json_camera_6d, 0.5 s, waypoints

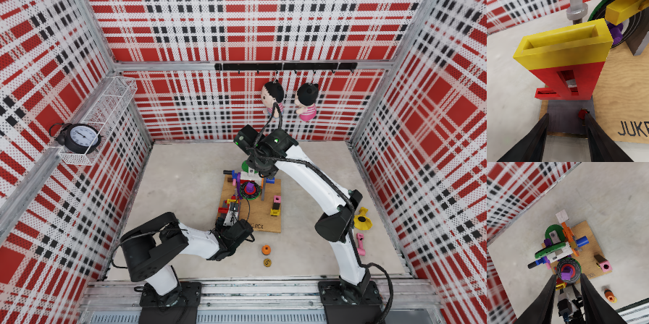R 72 17 772, 7 17 98, 83 54 -15, 36. L -59 240 893, -4 -24 97, 97 22 9, 54. Camera 880, 0 -64 -77
{"right": {"position": [0.072, 0.017, 0.772], "rotation": [0.552, -0.827, 0.102, 0.831, 0.536, -0.150], "gripper": 0.036}, "left": {"position": [-0.059, 0.240, 0.893], "rotation": [0.232, -0.946, -0.228, 0.972, 0.217, 0.090], "gripper": 0.054}}

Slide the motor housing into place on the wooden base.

{"right": {"position": [0.072, 0.017, 0.772], "rotation": [0.553, -0.827, 0.101, 0.831, 0.537, -0.148], "gripper": 0.037}, "left": {"position": [-0.061, 0.236, 0.900], "rotation": [0.240, -0.946, -0.220, 0.970, 0.224, 0.094], "gripper": 0.000}}
